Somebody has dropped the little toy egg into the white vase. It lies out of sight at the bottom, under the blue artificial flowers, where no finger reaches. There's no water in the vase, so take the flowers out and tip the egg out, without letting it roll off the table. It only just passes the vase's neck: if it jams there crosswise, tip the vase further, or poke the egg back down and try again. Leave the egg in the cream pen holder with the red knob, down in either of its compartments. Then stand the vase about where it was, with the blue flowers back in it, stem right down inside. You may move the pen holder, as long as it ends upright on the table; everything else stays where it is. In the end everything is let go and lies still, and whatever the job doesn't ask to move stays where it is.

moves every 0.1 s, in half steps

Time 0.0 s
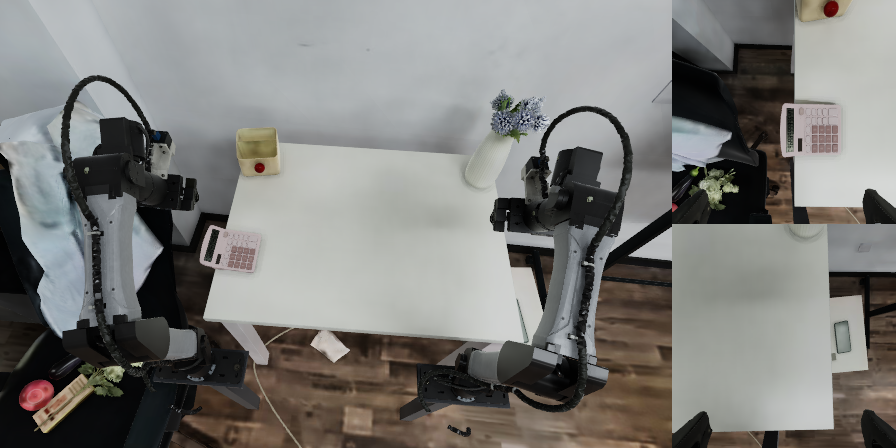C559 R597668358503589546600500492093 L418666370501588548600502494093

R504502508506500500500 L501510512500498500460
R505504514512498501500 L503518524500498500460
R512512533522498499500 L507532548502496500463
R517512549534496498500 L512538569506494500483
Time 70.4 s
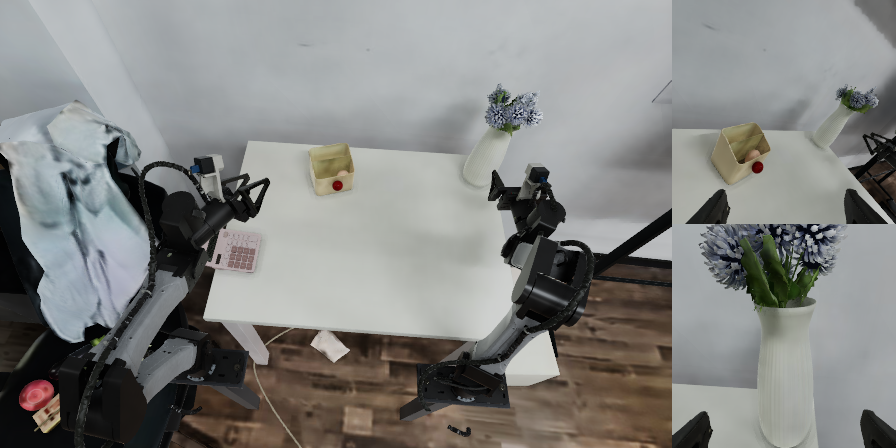C559 R617690409497498600600499503093 L462664381560503580571453448071

R500522492492500504500
R500522492492500504500
R500520492492500504500
R500520492492500504500
R502520492492500504500
R502520492492500504500
R500520492492500504500
R500520492492500504500
R500520492492500504500
R500520492492500504500
R500520492492500504500
R500516494492500504500
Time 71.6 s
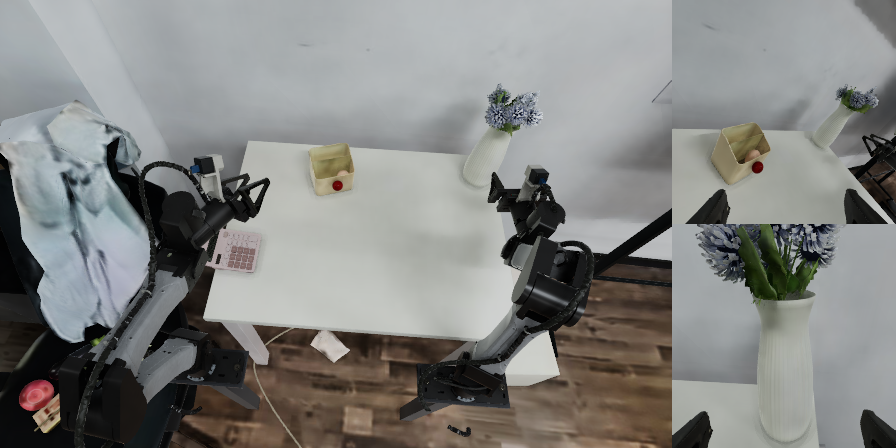C559 R617692409497500600600500503093 L462664381560503580571453448071

R500510496
hold
hold
hold
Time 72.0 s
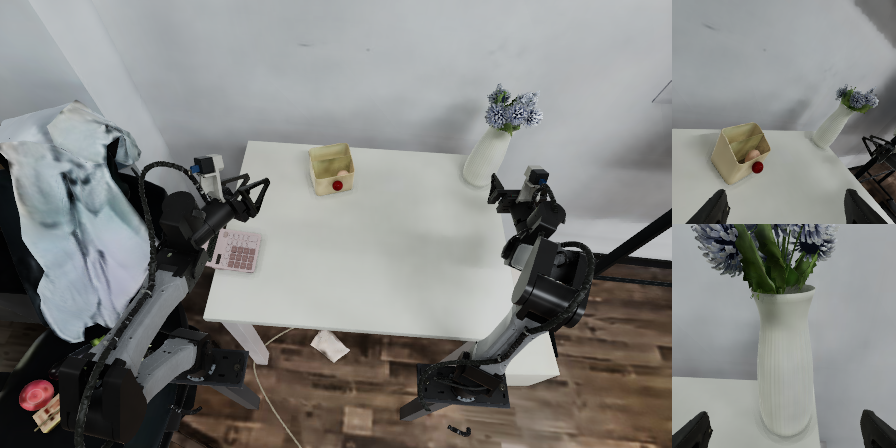C559 R617693409497501600600501503093 L462664381560503580571453448071

hold
hold
hold
hold
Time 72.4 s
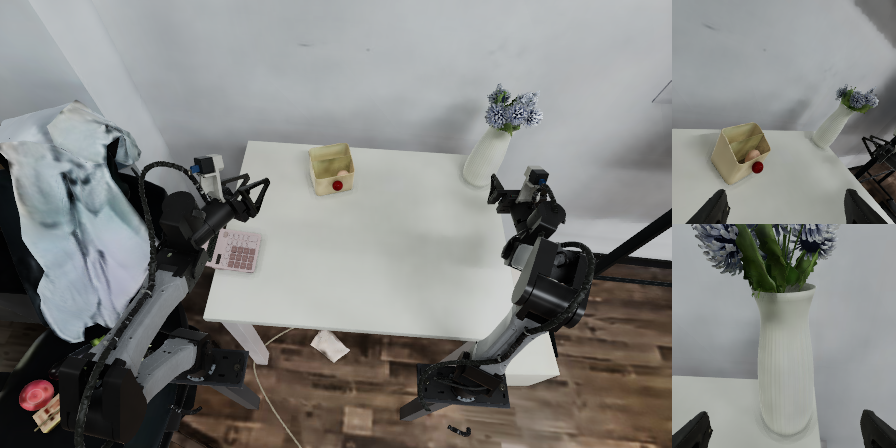C559 R617693408497502600600501503093 L462664381560503580571453448071

done
